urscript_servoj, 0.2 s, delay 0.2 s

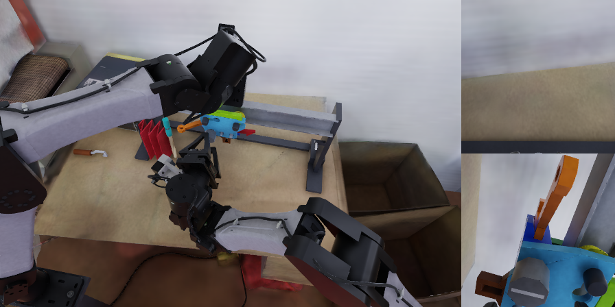R joints 71 142 97 49 73 -109, 339 81 145, 100 -5 0, 1 27 96, 49. L joints -48 119 117 -40 -37 -29, 444 53 249, 85 -4 -53, -5 -100 -1, 24. Camera -49 -39 673, 57 10 -81, 17 -99 0
servoj([1.2330, 2.4832, 1.6908, 0.8570, 1.2692, -1.8980]) # right
rq_move(118) # right
servoj([-0.8458, 2.0855, 2.0452, -0.6950, -0.6536, -0.5124]) # left
rq_move(189) # left

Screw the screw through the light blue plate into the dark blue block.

servoj([1.2351, 2.4937, 1.6939, 0.8597, 1.2721, -1.9146]) # right
rq_move(117) # right
servoj([-0.8505, 2.0965, 2.0710, -0.7236, -0.6553, -0.5140]) # left
rq_move(226) # left
